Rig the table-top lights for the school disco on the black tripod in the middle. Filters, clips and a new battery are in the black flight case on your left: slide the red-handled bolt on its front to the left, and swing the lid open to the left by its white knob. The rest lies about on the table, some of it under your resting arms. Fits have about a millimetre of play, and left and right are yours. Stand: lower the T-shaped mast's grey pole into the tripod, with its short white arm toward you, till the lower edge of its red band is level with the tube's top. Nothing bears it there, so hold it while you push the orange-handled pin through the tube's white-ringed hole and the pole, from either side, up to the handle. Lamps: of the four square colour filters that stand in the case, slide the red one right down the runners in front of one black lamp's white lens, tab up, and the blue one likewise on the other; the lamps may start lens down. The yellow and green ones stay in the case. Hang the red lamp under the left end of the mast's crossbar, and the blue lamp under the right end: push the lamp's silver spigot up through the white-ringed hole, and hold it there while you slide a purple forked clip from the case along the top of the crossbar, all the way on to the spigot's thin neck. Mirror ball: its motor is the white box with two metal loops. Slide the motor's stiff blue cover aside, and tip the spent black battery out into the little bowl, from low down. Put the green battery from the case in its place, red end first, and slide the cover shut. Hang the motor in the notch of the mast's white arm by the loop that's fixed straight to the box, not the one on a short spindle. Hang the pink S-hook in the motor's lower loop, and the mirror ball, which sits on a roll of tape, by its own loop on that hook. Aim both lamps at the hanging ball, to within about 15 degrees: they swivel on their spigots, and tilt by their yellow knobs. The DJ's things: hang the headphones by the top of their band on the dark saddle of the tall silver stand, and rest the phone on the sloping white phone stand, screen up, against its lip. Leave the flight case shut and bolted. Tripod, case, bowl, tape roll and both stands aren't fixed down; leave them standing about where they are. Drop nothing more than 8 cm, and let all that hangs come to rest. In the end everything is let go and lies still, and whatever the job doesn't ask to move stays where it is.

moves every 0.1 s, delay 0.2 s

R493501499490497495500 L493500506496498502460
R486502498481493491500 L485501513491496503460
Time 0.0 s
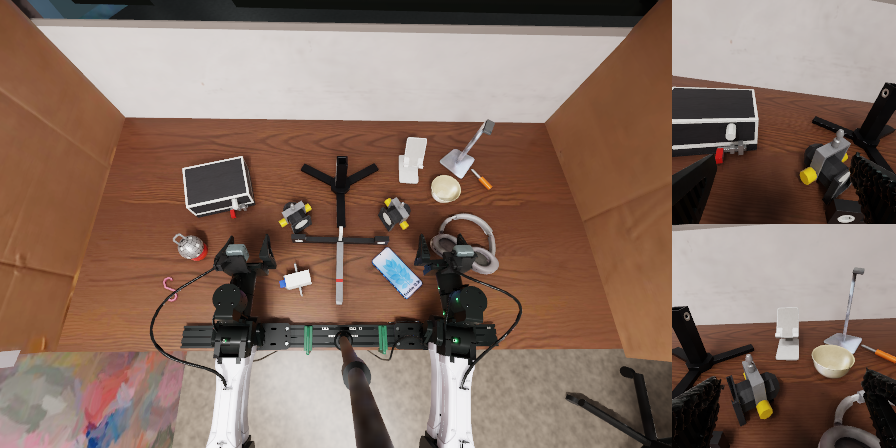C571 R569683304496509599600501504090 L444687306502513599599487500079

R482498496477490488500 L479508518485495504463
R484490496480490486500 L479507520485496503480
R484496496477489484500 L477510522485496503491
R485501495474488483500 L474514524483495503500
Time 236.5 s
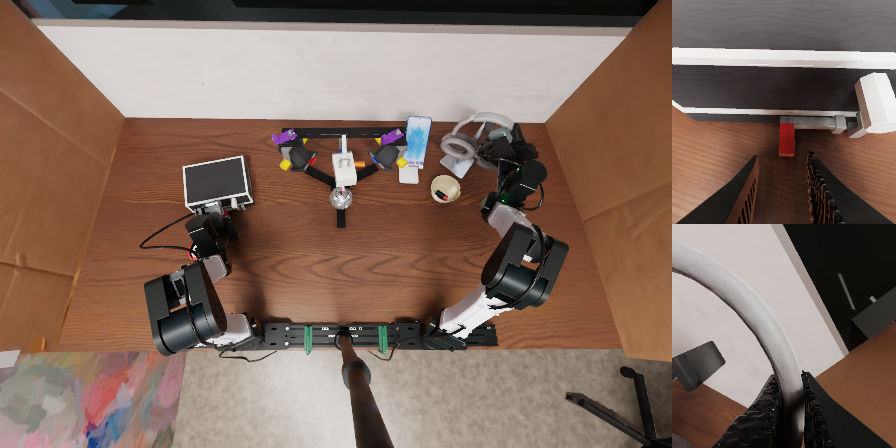C571 R621663378520490597552417481012 L412723333482564575597501522030

R504540509495500503490 L511508514499500501500
R504539506495500503490 L519509506498500500500
R503534504495500503490 L521505504
R503530503495500502490 L521505504499500498500
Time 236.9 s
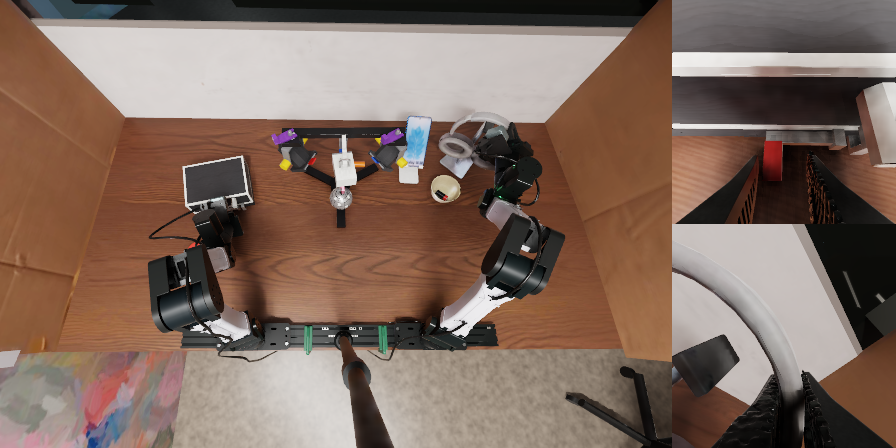C571 R622669380520492598553417482012 L415725337481564574597502523030

R503526503496500502490 L515505502
R503526503496501502490 L510505501
R503526503496501502490 L506505500
R503526503495501502490 L506505500
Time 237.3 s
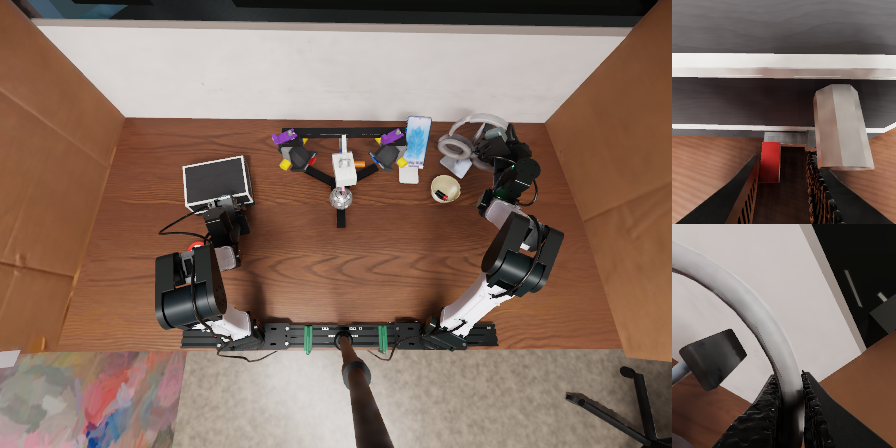C571 R622670380520492598553417482012 L418725337481564574597501524030

R502523502496500502490 L507505500
R501513501 L507505500
R501506500 L506505500
R501504499 L504504499
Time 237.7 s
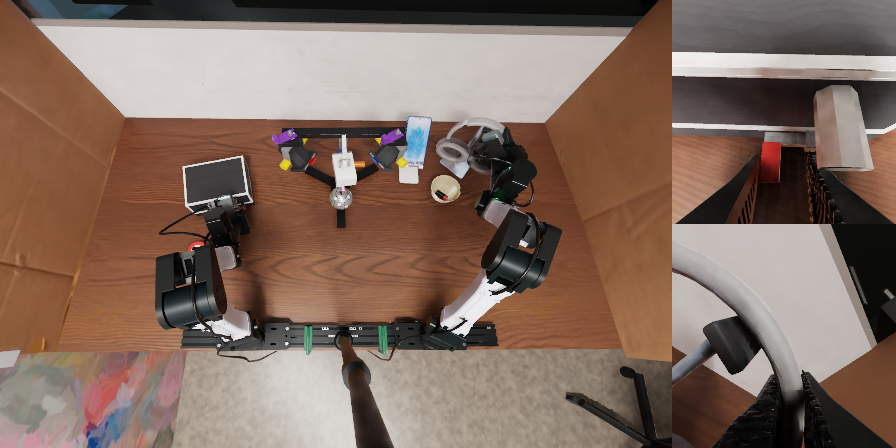C571 R622675381520495598554417485012 L419726337481565574597501524030

R501504499 L503502500
R501504499 L502501500
R501504499 L502501500
R501504499
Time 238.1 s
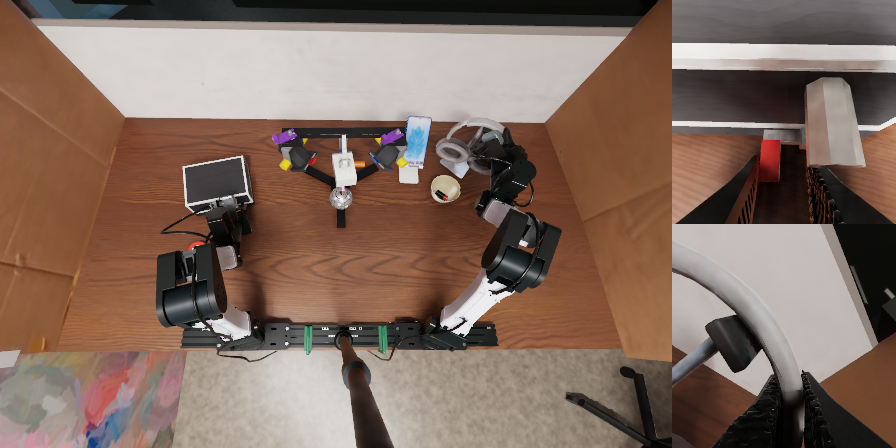C571 R622675381520495598554417485012 L420726337482565574597501523030

R501504499
R501504499
R501504499
R500504499
R500504500
R500504500
R500504499
R500504500
R500504500
R500504500
R500503499
R500503500
R499503500
R500504500498500500540 L497493490
R500505499498500500540 L494486480500501499500
R500504499498500500530 L496475475503503500500
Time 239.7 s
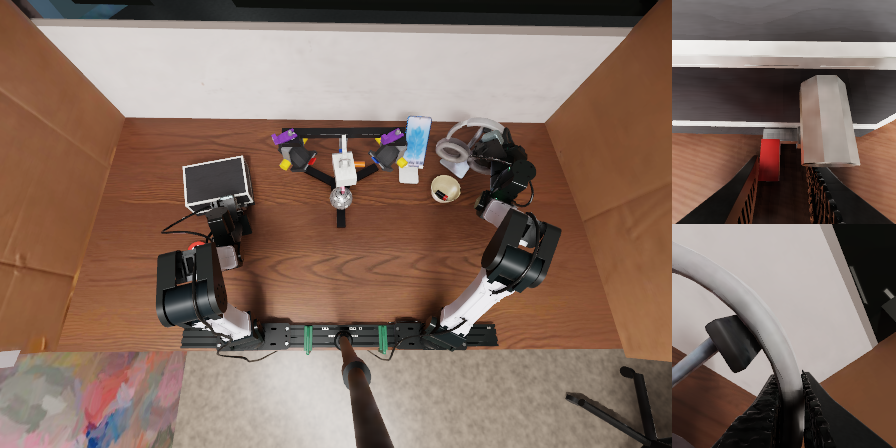C571 R622675381520495598554417485036 L420727335483568572597500522030

R500504500499500500505 L497463479507506501500
R499504500 L504453488516513501500
R500504500 L509448493523519500500
R499493487501500499500 L517447494528525498500
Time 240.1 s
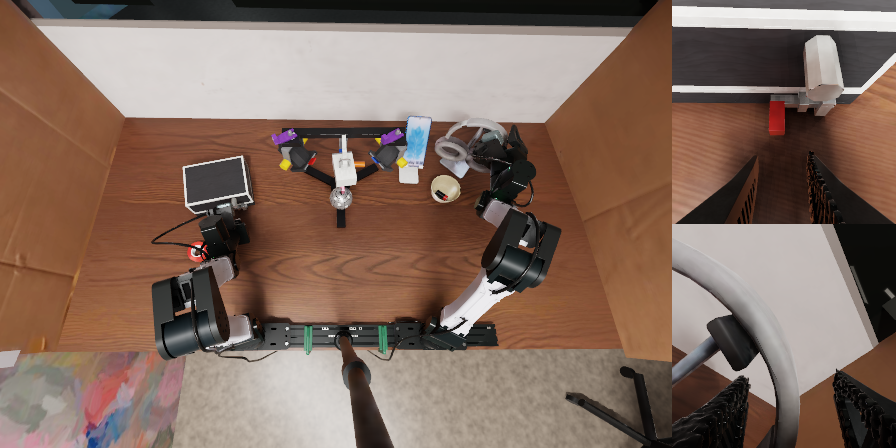C571 R622675381520495598554417485053 L421718328491563577599495516030

R499483475502499498500 L524446493530529497500
R497482471503499498500 L529444486531532495500
R499472471506500497500 L532441479532533494500
R498478477505501497500 L533438474530534496500
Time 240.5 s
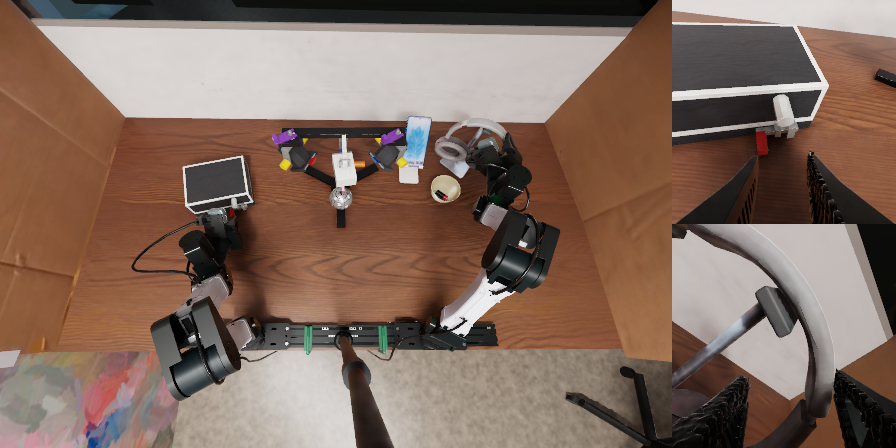C571 R621680375519499598556418488053 L425703325514536592599489489030

R497491483502500499500 L535440470527535498500
R499490489 L532444471522532500500
R501483493504500498500 L528451472517529501500
R503477495505501497500 L523463477512522502500
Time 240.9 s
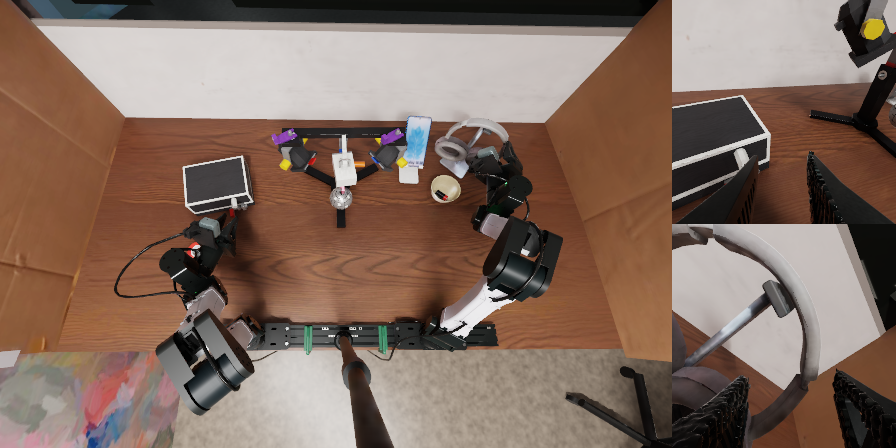C571 R619682371519501598557418490053 L433685318543509590590495457030

R503478495505501497500 L518472482508517502500
R503478495504501498500 L510481489504510501500
R503479495504501498500 L502485494503504502500
R503481496504501498500 L497487498504501503500
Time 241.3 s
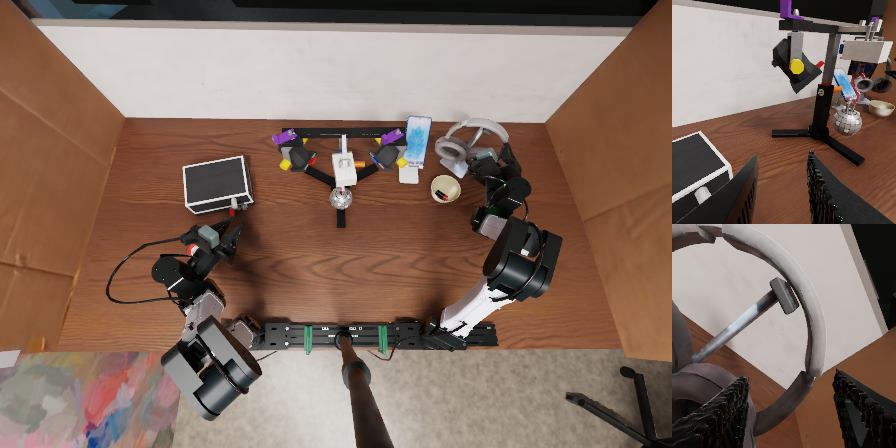C571 R619680370519499598556418489053 L440679313559503580580496441030

R502488498 L494488500504499504500
R501496499 L493489501504498503500
L493489502504497504500
L494490502504498503500
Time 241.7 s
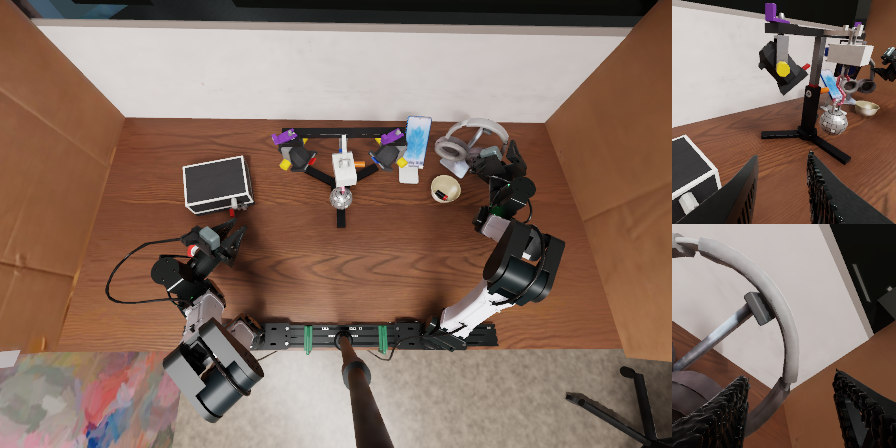C571 R620677370519497598555418486053 L440678312561502579579496439030

L496494502502498502500
L497498501
hold
hold
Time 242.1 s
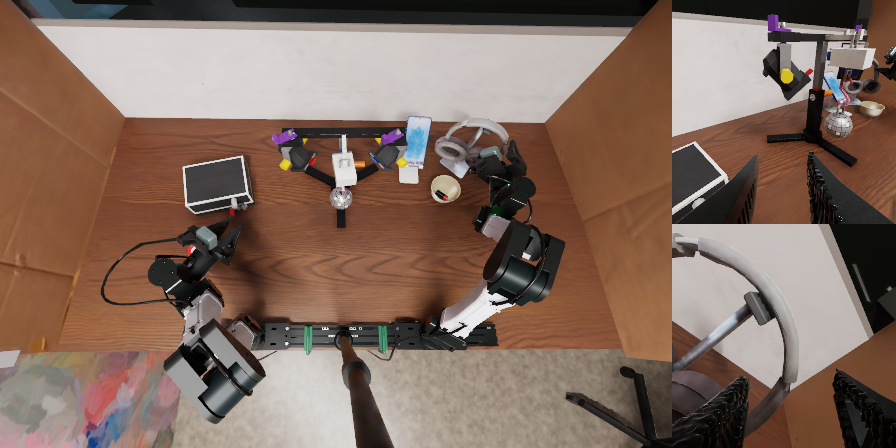C571 R620677370520496598555418486053 L439676313560502580580499440030

hold
hold
R491502491498494507500
R482503481496488514500
R474502473496483520500
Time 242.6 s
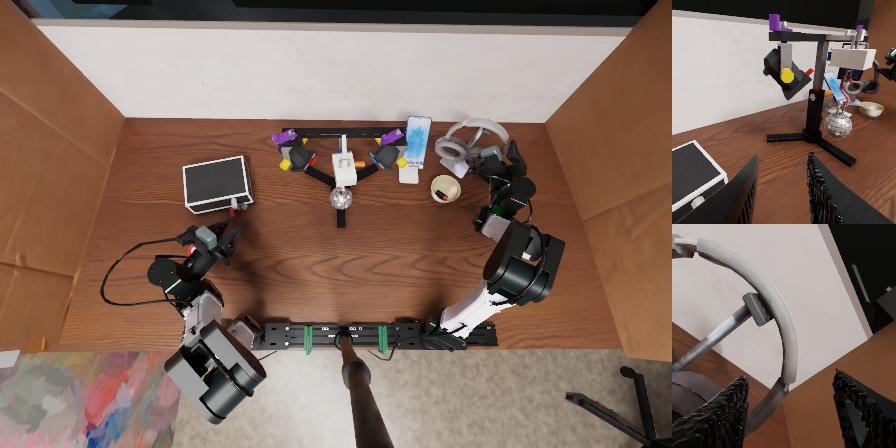C571 R619677368518498598557419488053 L439676312560501580580499440030

R469501471496480523500
R460504464495477527500
R452506456493473531500
R443504447493470534500
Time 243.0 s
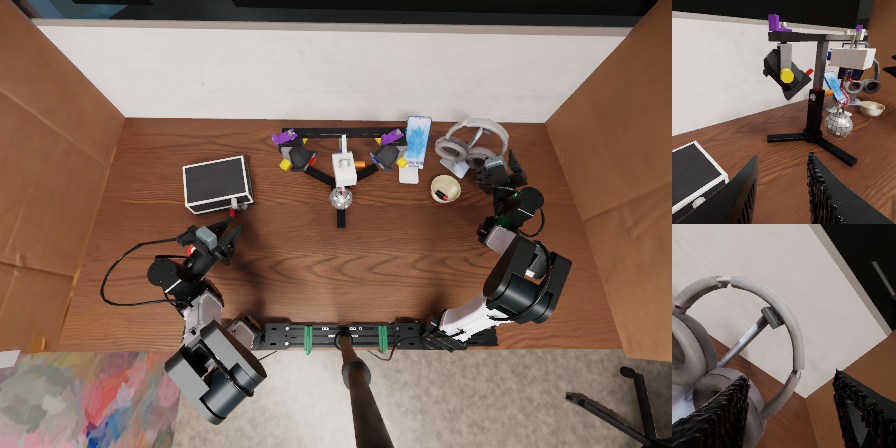C571 R611675356501503600574433501053 L439676312560501580580500440030

R438501441493468535500
R438502441492468534500
R442502444491469532500
R450502451490472528500
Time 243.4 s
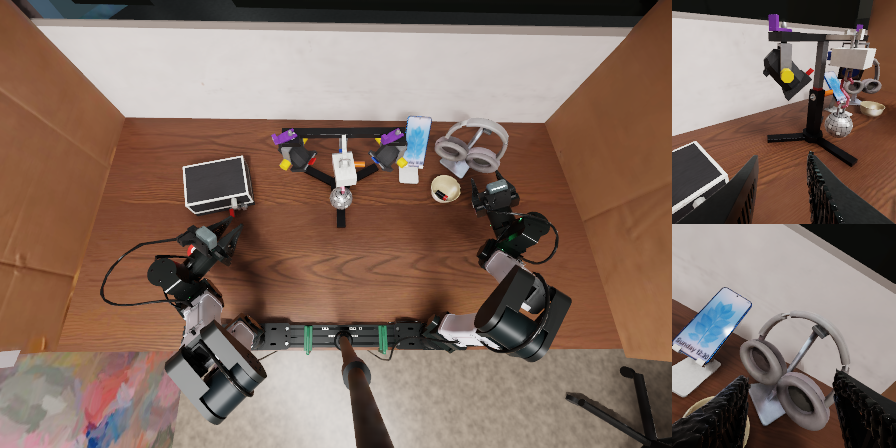C571 R597674338476503597587456523053 L439676312560501580580500440030

R456502456489474525500
R462501462489477521500
R466502465488479519500
R472503470489482516500
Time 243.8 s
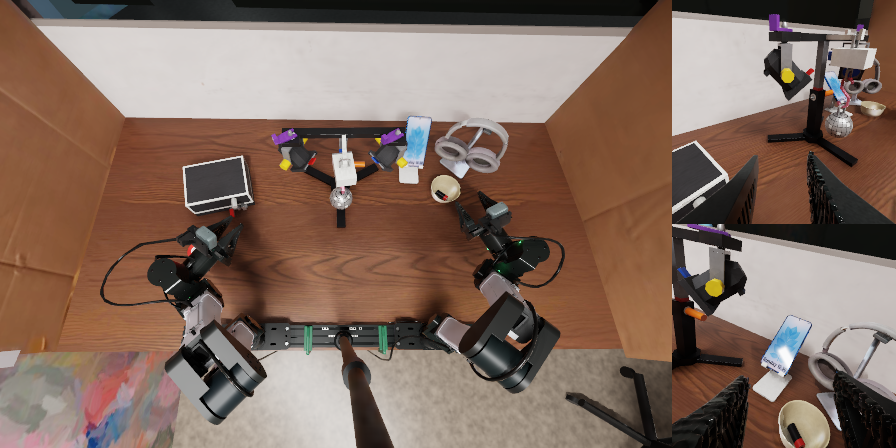C571 R584672324453500588586479546053 L439676312560501580580500440030

R477504474489484514500
R486506483491489511500
R492505491494493507500
R496506497495496506500
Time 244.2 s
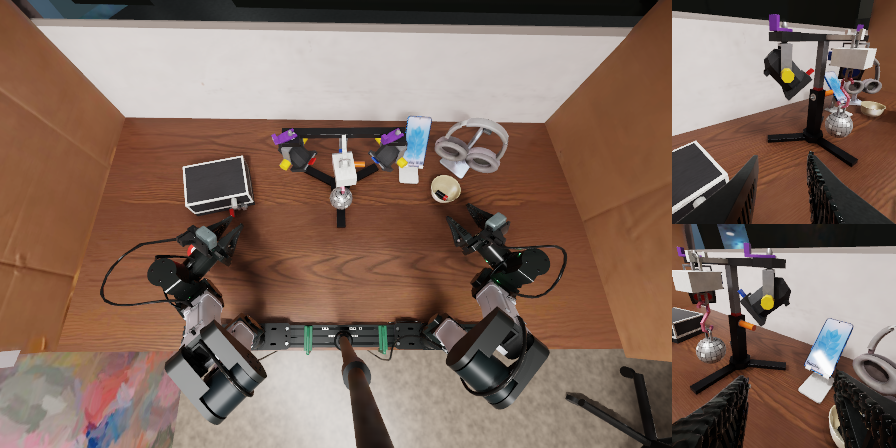C571 R577671315440500580580492560053 L439676312560501580580500440030

R498506499496498504500
R500507500495498504500
R500507501496499504500
R500503501
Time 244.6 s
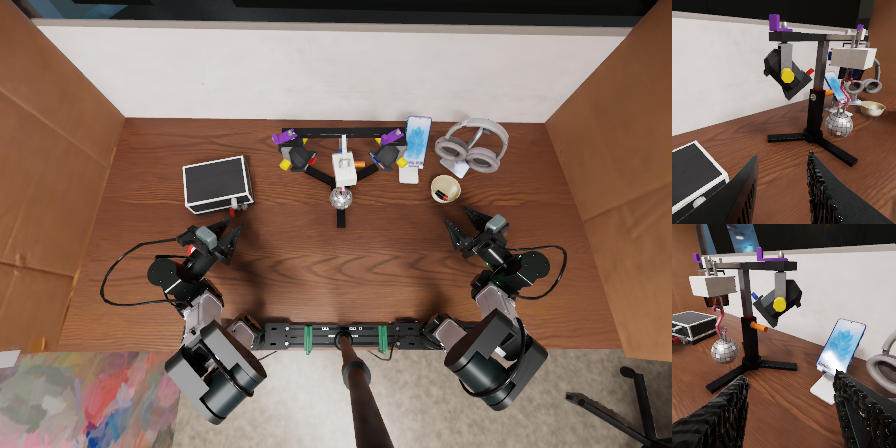C571 R576672314438500579579498562053 L439676312560501580580500440030

R501503501
R500504501498500502500
R500503500
R500502500
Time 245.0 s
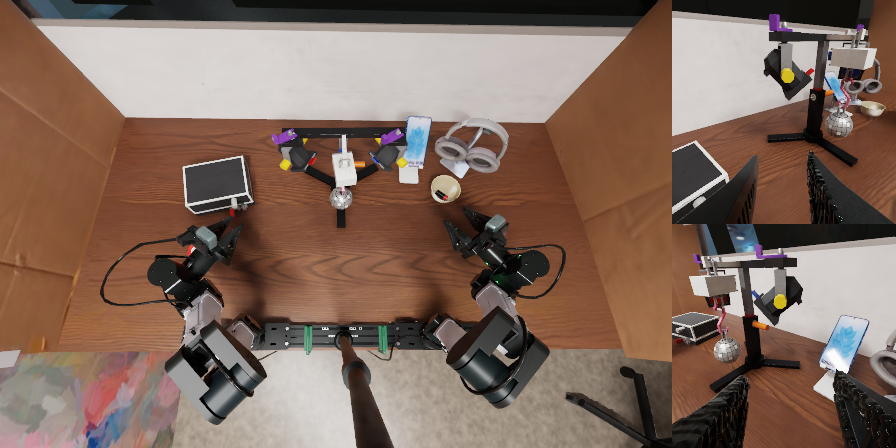C571 R576672314438500578578497562053 L439676312560501580580500440030

hold
hold
hold
hold
